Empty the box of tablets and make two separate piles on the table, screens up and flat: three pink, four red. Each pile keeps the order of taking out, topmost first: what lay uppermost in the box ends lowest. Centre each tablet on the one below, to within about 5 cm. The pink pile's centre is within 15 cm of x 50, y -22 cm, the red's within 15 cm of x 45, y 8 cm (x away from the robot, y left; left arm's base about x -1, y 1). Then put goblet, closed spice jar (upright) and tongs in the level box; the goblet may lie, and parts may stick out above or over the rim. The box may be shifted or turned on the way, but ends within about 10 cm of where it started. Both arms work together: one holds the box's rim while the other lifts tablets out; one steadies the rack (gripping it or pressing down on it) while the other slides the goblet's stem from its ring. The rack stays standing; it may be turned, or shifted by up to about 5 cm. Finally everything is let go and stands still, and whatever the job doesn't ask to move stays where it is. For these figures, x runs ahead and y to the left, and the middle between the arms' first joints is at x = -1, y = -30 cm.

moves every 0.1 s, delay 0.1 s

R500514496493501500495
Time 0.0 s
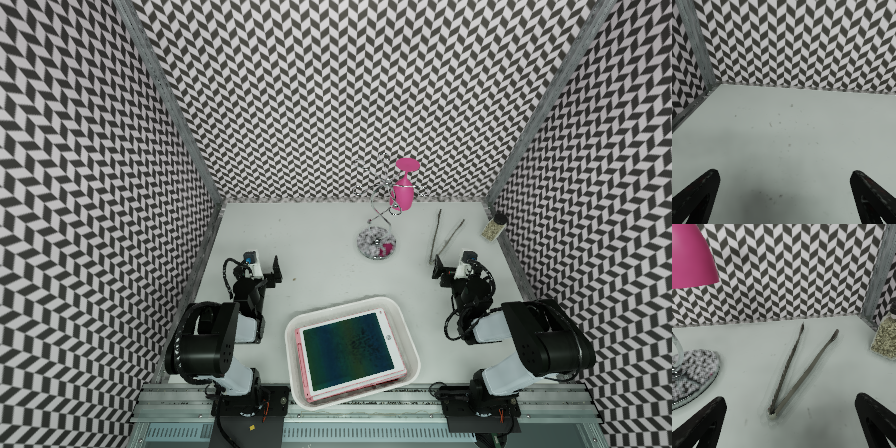C552 R591696372504513599600503495092 L438697373495517598600498506092

R500528491486501501495
R497524484485500501493
R494513478488500502500
R489503476491499502500
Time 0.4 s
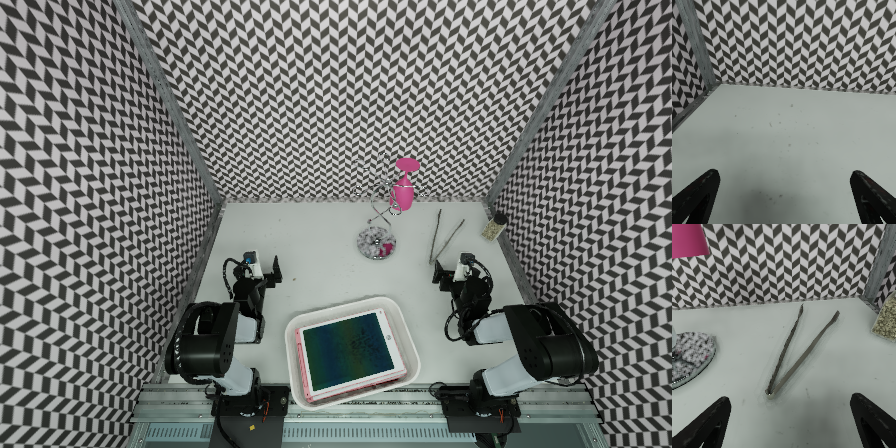C552 R591701371505523597600502495085 L438697373495517598600498506092

R488503476491499503500
R489509478488499503500
R489513479487500503500
R488515480486499503495
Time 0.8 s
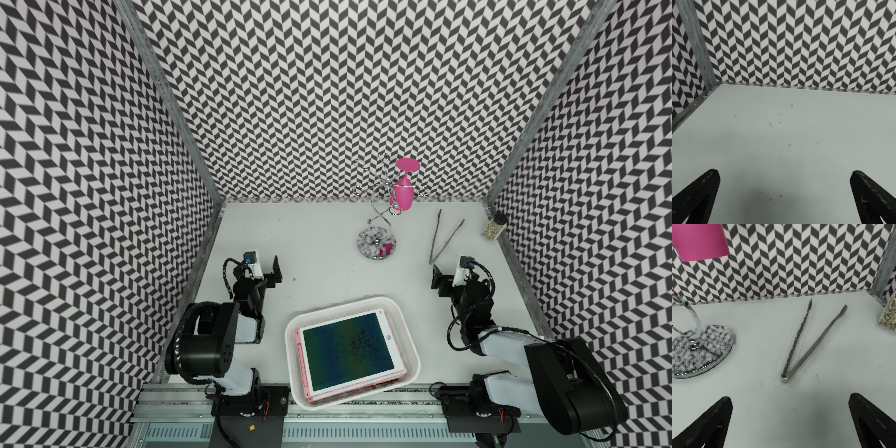C552 R586698364501527596600505498083 L438697373495517598600498506092

R488515480486499502495
R488511481487499502495
R487507482488499502500
R486503483488499503500
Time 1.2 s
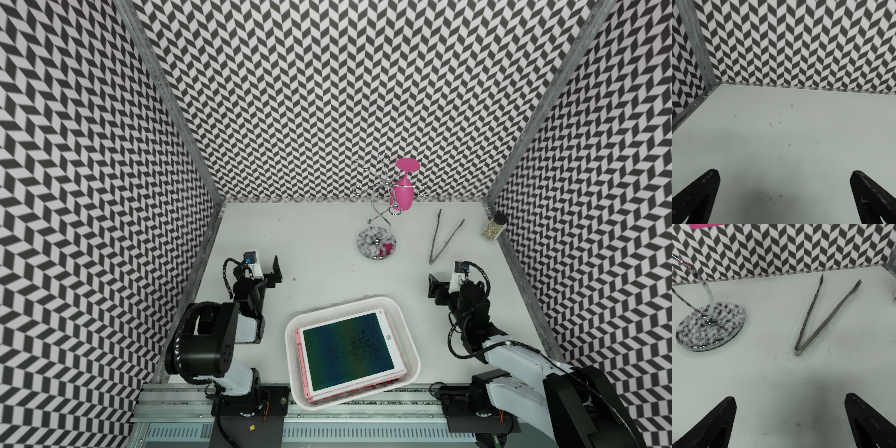C552 R582701358497538592600507501077 L438697373495517598600498506092

R487502483488500503500
R486502481488499503500
R486503480487499502500
R487503478486499502493
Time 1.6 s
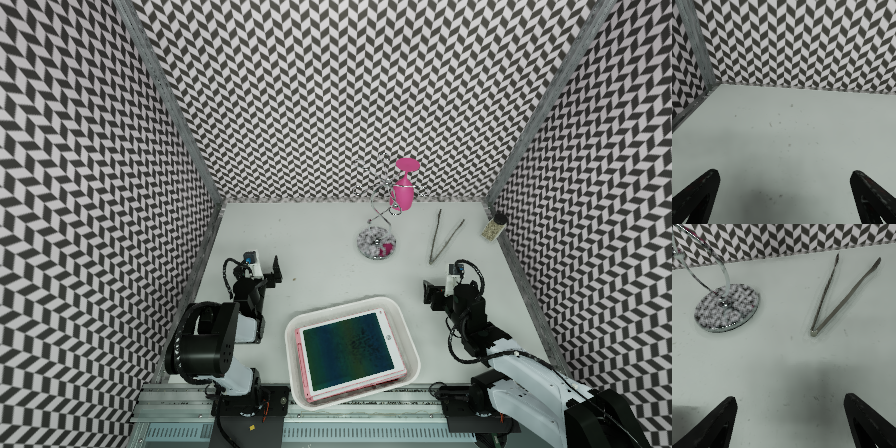C552 R575702352491549587599511504076 L438697373495517598600498506092

R488501477486499502493
R488501475486499502494
R487501473485498502500
R488502470484497501500
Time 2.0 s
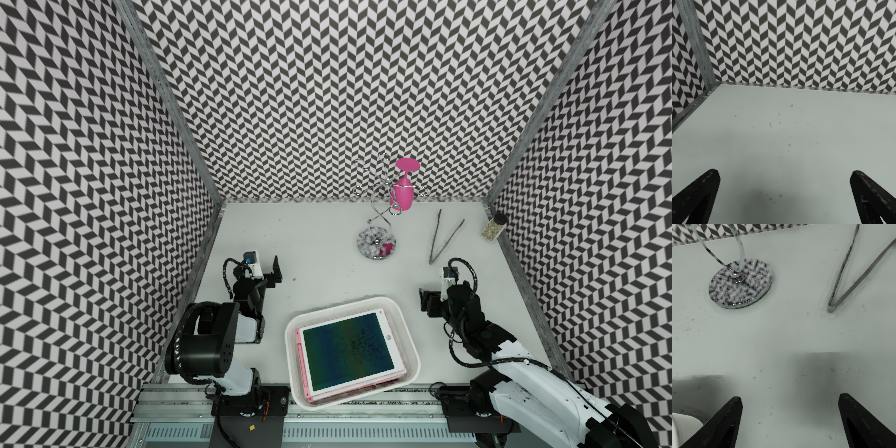C552 R570702345485559579599514508068 L438697373495517598600498506092

R488501469483497501500
R488501466482496500494
R487502463481496500494
R488502460480495500493
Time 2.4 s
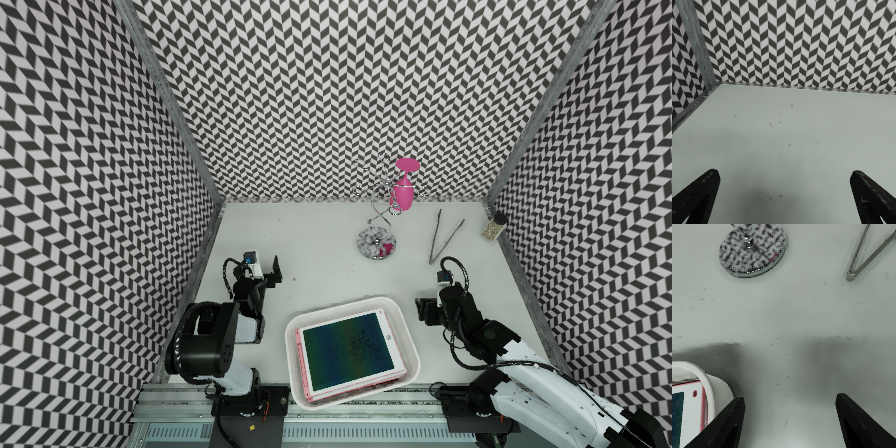C552 R565702337481571568598516511063 L438697373495517598600498506092

R489502457478494500500
R491500455477494499494
R492500455478494498495
R496501465482495498500
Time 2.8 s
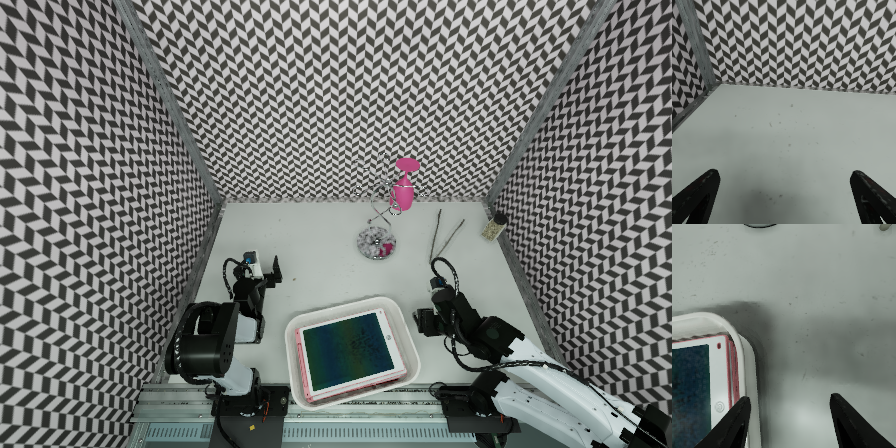C552 R560701326476582552597519515055 L438697373495517598600498506092

R499502468484496497500
R500501472485497497500
R497497474487496498500
R497496478489497499500
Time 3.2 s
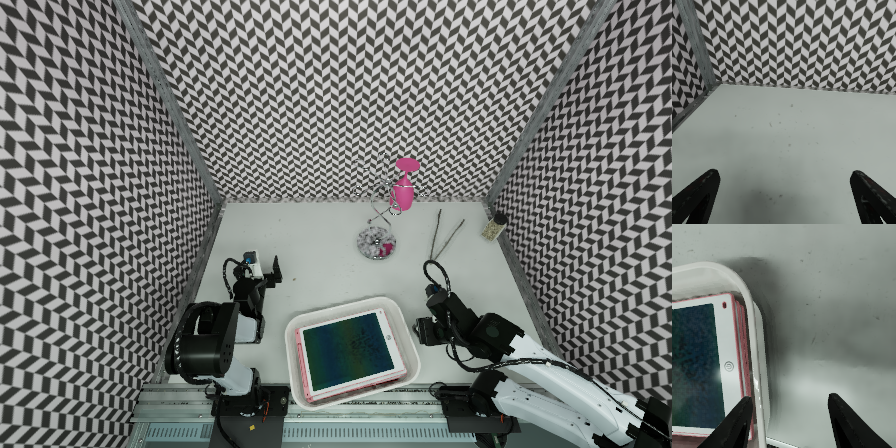C552 R558702318476589539597519517054 L438697373495517598600498506092

R498497482492498499500
R494493488495496500500
R488489492497495500500
R489488496499496501500
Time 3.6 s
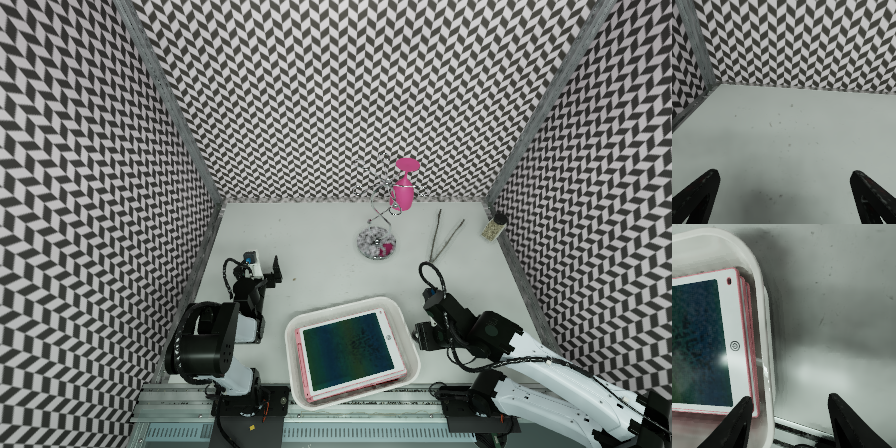C552 R557701313475592530596520519054 L438697373495517598600498506092

R493491497
R499495498
R500496498
R500496498
R500496498
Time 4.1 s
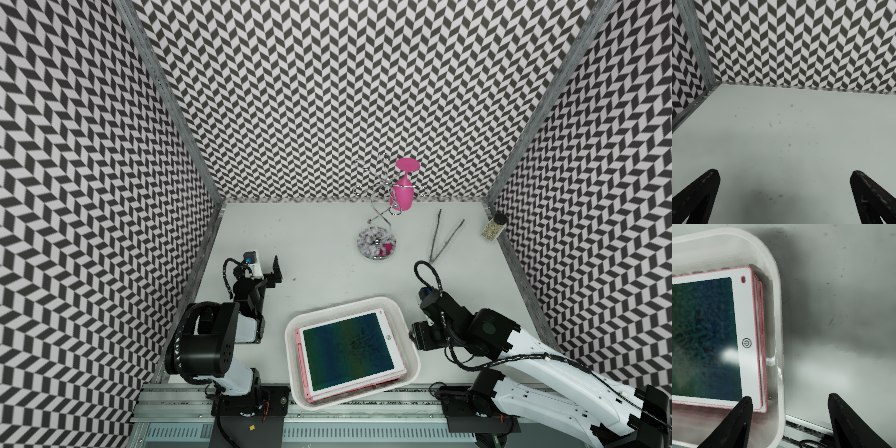C552 R554700312474592528596520522054 L438697373495517598600498506092

R500496499
R500498499
hold
hold
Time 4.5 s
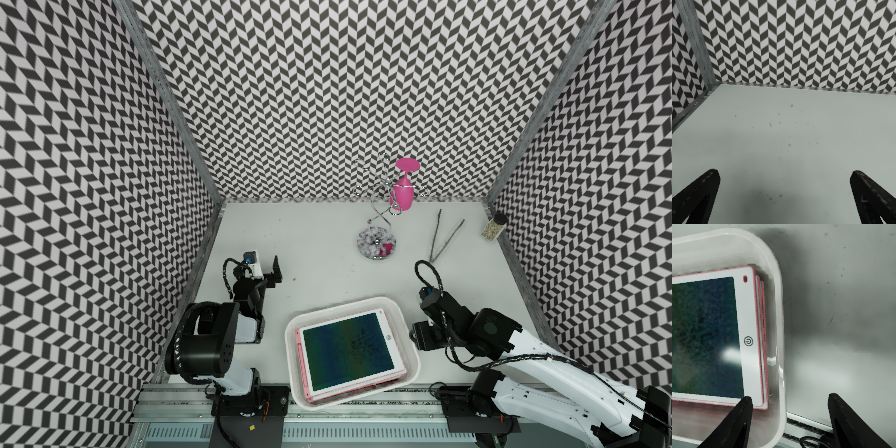C552 R554699312474592528595520522054 L438697373495517598600498506092

hold
hold
R490497509504500504487 L499514496493499499500
R480494519508501508487 L498527491486497499500
R476506520506500507491 L502523486485497498500
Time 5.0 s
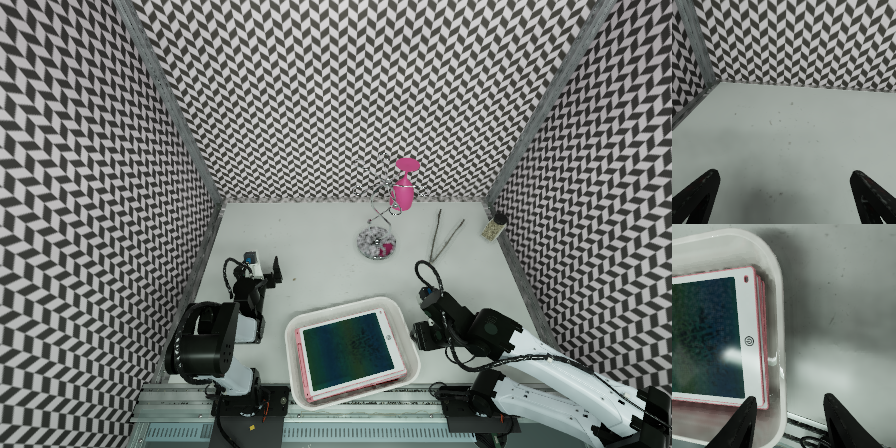C552 R554698312473592529595521522044 L438699372494520598600498506092

R477521518503499503500 L507511482488498498500
R483531515 L512502480491499497500
R486534512 L512503479491499497500
R495532506499500499500 L511509480488499497500
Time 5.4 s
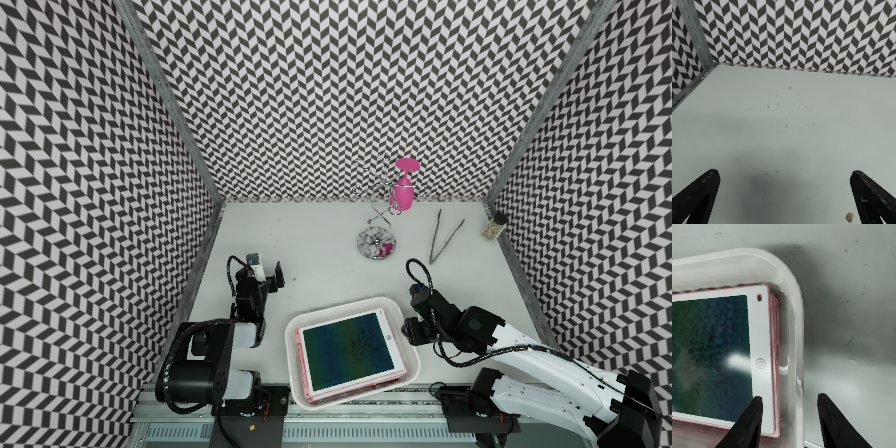C552 R548704317471591530595523523039 L441699368495528596600497507092

R501530501498500497500 L511513481487499497500
R503522499498500497461 L511513482486499497500
R502515500499500498461 L512511484486499496500
R500508501500500499484 L512507486487498496500
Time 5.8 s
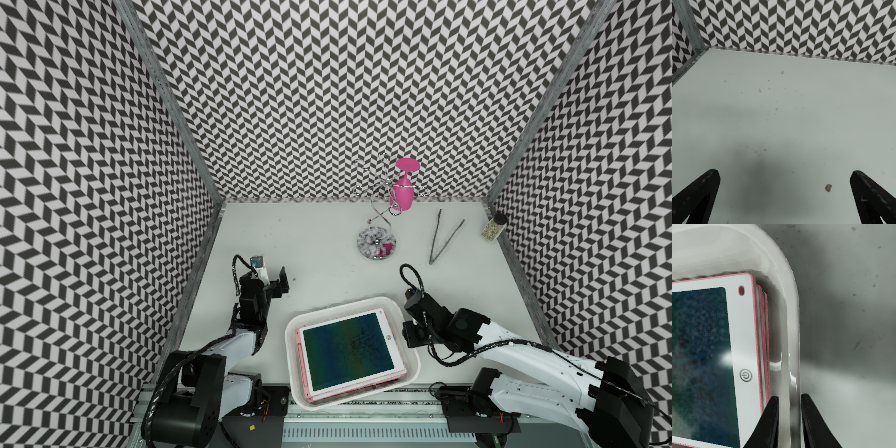C552 R548711317474592528595520522012 L445701363497537593600495506092

R499507501500500500493 L513503487488498496500
R499507501500500500492 L513503486487498496500
R499507501500500500492 L513503484487498496500
R500507502500501500492 L513503483486498496500
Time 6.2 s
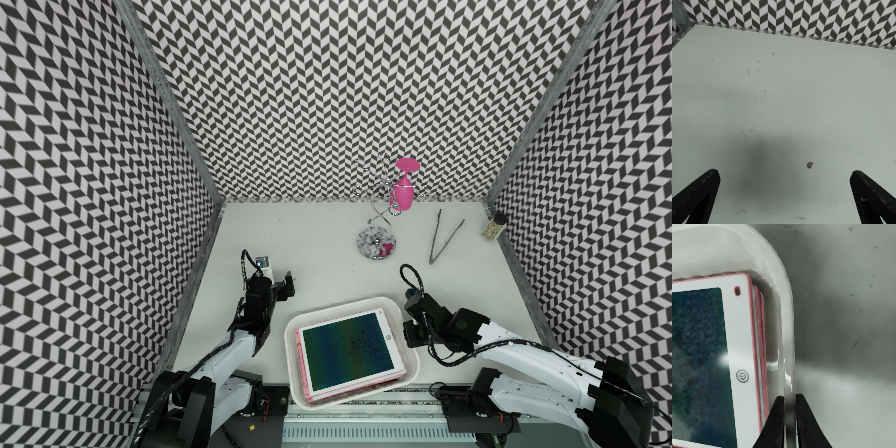C552 R548711317474592529596520522008 L450701359500547588600491505092

R500507502500503500492 L514503482485498497500
R501507504500507500492 L514503481485498497500
R503507506500511500492 L514502479484498497500
R504507508500515500492 L513502477484498497500
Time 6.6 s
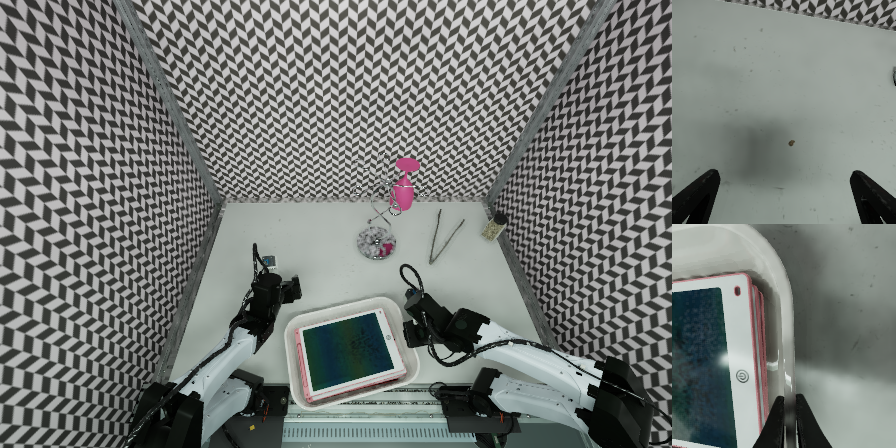C552 R548711317474592529596520522008 L456700355503558581599488505092

R505506510500519500492 L513501476483498497500
R506506511500520500492 L513501474482499498500
R508505512501519499492 L513501472482499498500
R509505511501517498492 L514501469480499499500
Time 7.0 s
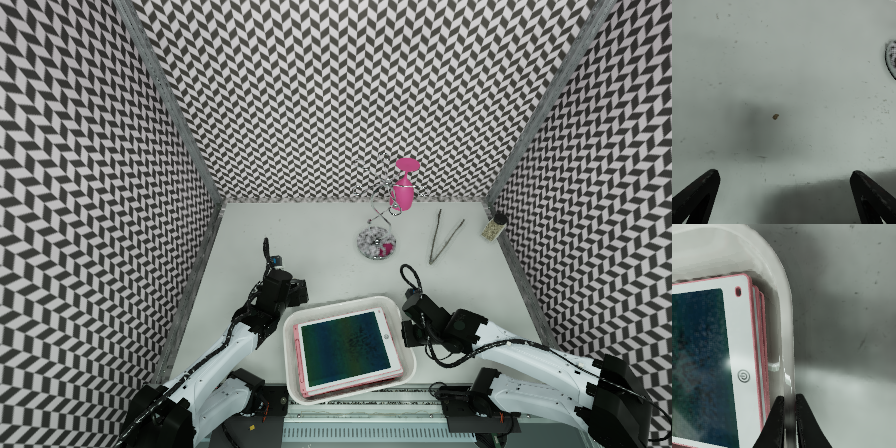C552 R547711317473592529596523516008 L462699349506569572599486505092

R510505510501515498493 L514503467479499499500
R511505510501514497493 L514503465477500500500
R512505509501513496493 L513504463476500500500
R512506509501512496493 L513503460474501501500
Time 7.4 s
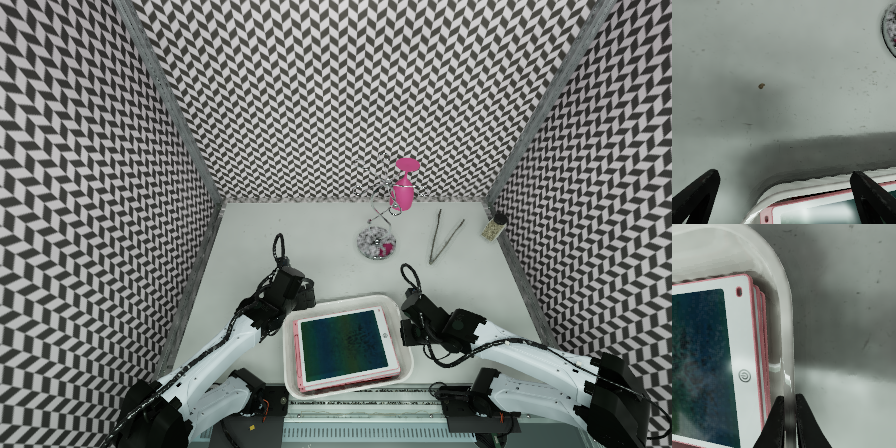C552 R546711317473592530596524514008 L468698343509579560599485506092

R512505509501512496493 L514502458473501501500
R513506508501512496493 L513501456472501502500
R513506508501512496493 L512500455472501503500
R513506508501512496493 L510500454472502504500
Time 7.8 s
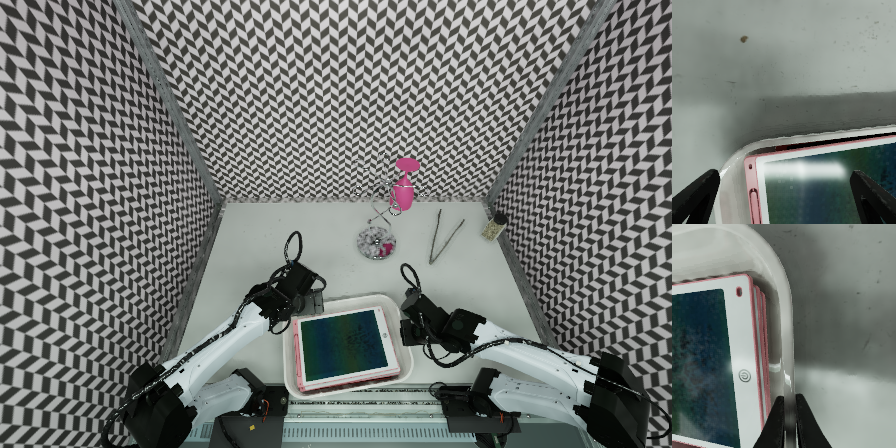C552 R546711317473592530596524513008 L475696333510592538599486506092

R513507508501512496493 L508499456473502505500
R513507508501512496493 L503500464479501505500
R513507508501512496493 L501499467481501505500
R513507508501512496493 L501498470482500505500
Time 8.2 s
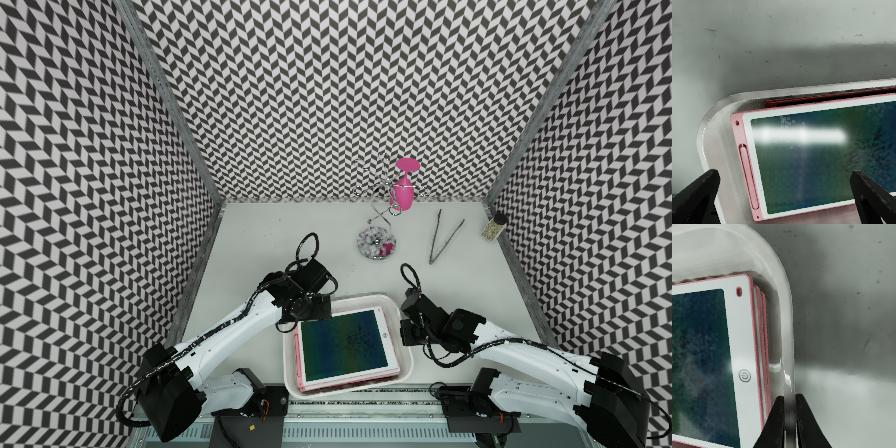C552 R546711317473592530596524513008 L480696324509598518599490505092

R513507508501512496493 L502497473483501504500
R513507508501512496493 L502497475485501504500
R513507508501512496493 L501498480489501504500
R513507508501512496493 L502498486492501503500
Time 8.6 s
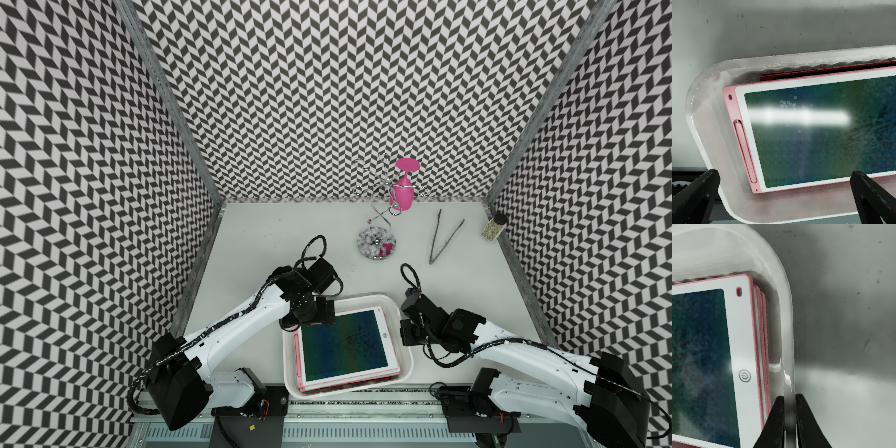C552 R546711317473592530596524513008 L482695319507600505600493505092

R513507508501512496493 L503498492495501503500
R513507508501512496493 L503498494496501503500
R513507508501512496493 L504497495496501502500
R513507508501512496493 L501497495497501502500
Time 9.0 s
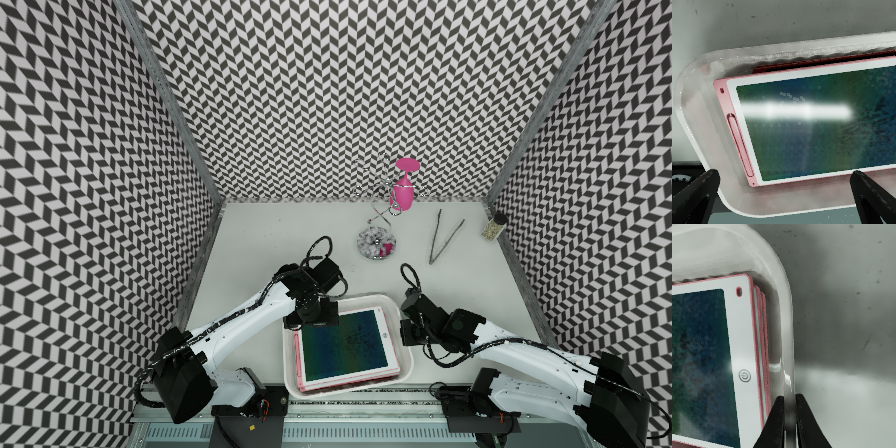C552 R546711317473592530596524513008 L484695318506600502600494503092

R513507508501512496493 L499498494497500502500
R513507508501512496493 L497499493497500503500
R513507508501512496493 L497499493497500503500
R513507508501512496493 L497499493497500503500
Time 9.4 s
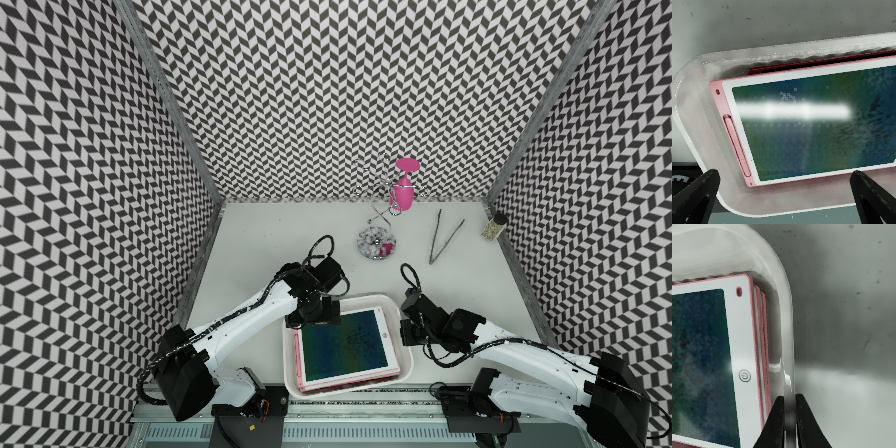C552 R546711317473592530596524513008 L485694318507600502600493503092

R513507508501512496493 L496499493497500503500
R513507508501512496493 L496499494497500502500
R513507508501512496493 L497500496
R513507508501512496493 L498500497
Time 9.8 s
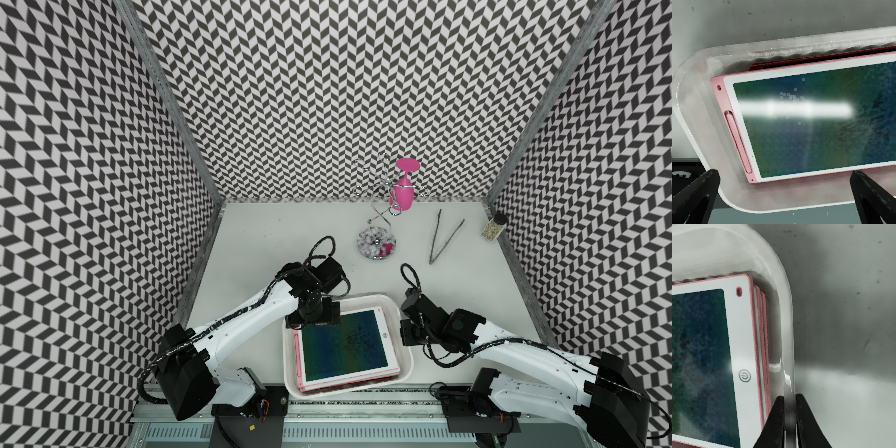C552 R546711317473592530596524513008 L485694318506600501600494503092

R513507508501512496493
R513507508501512496493
R513507508501512496493
R513507508501512496493
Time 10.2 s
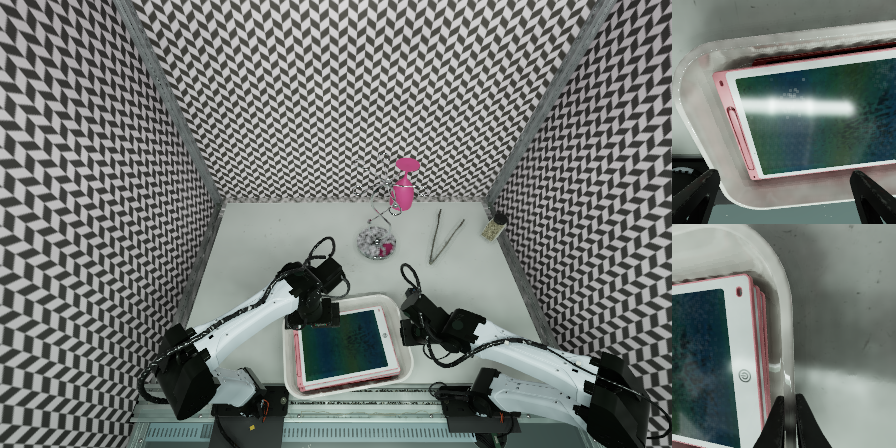C552 R546711317473592530596524513008 L484694317505600499600496503092

R513507508501512496493
R514507507501512496493 L496505495501498500500
R515508506501512496493 L492510488501495500500
R516508506501512496493 L488515483501494500500
R516508505501512496493 L488514483501494500500
R517508505501512496493 L491510488502494499500
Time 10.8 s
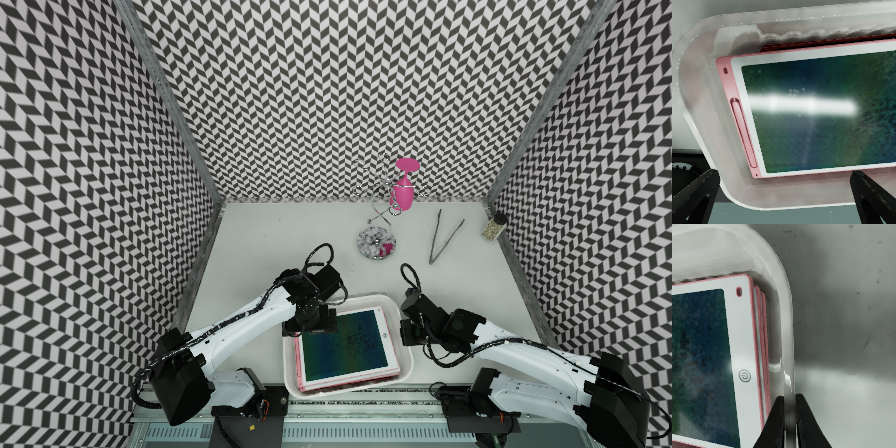C552 R546711317473592530596524513008 L482697312503600498600497506092

R517508505501512496493 L496507494502495499500
R517509504500512495493 L496507495502496499500
R517509504500512495493 L496507495502497499500
R517509504500512495493 L494508493502497500500
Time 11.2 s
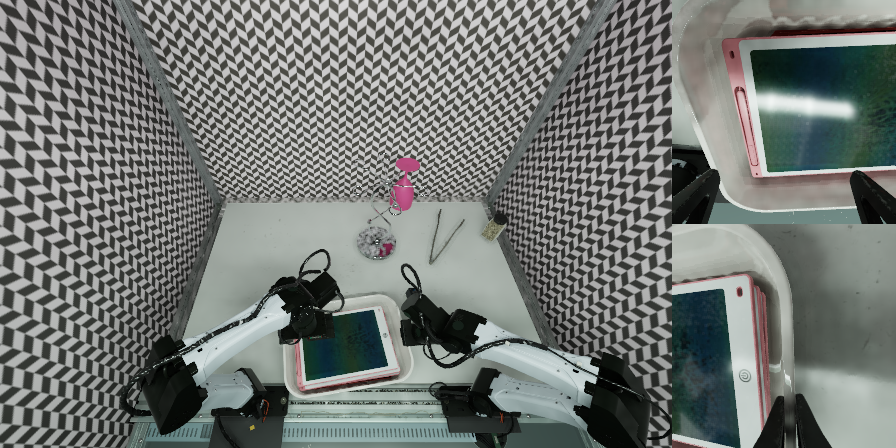C552 R546711317473591530596524513008 L480699310504600498599496511092

R518509503500512495493 L494507493502497500500
R518509503500512495493 L494507494502497500500
R518509503500511495493 L494507494502497500500
R517509503500510495493 L495506496
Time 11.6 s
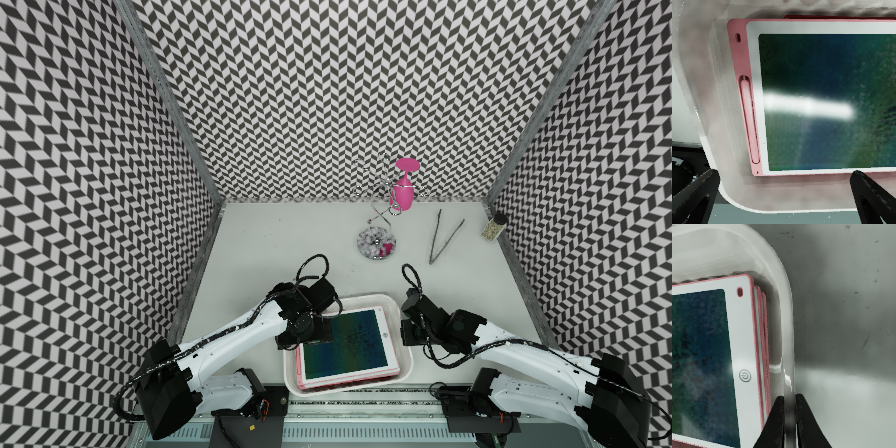C552 R546711317473591531596525512008 L479701307504600499599496514092

R517509502500510495493 L496504498
R517509502500510495493 L497503500
R517509503500510495493 L497503500
R517509502500509494493 L497503500
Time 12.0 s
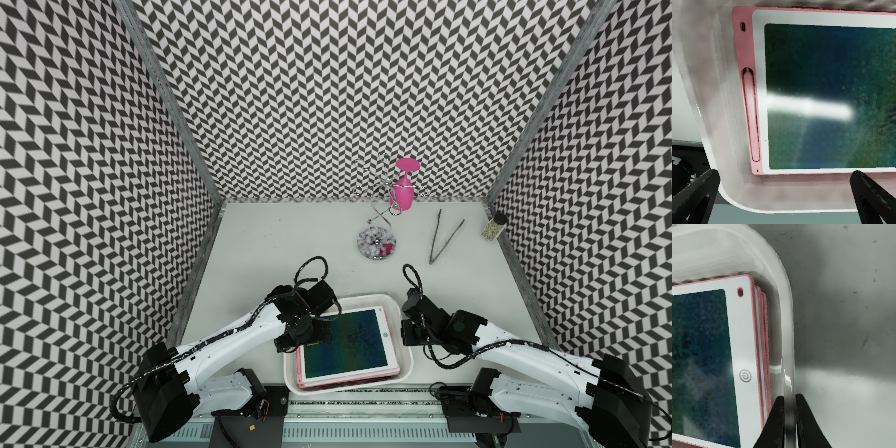C552 R546711317473591531596525511008 L479701307505600499599496515092

R517509502500509494493 L497503500
R517509503500509494493 L497502501
R517509503500509494493 L498501501
R517509502500509494493 L499501501
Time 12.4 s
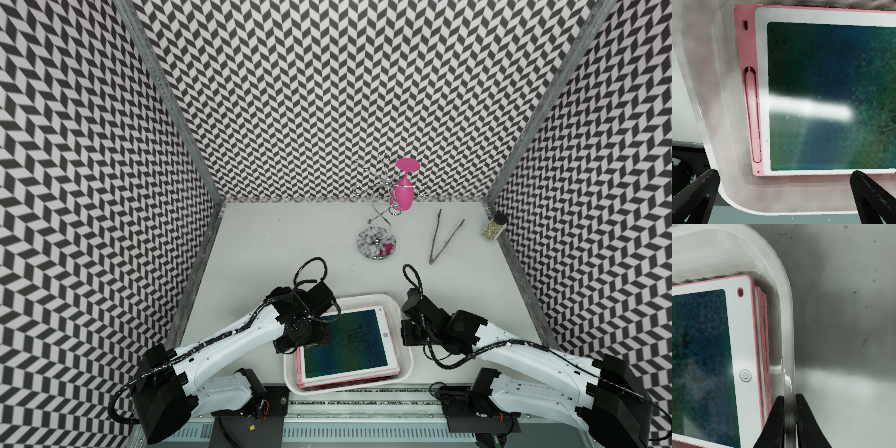C552 R546711317473591531596525511008 L478702306505600499599495515092

R517509503500509494493
R517509503500509494493
R517509502500509494493
R517509502500509494493
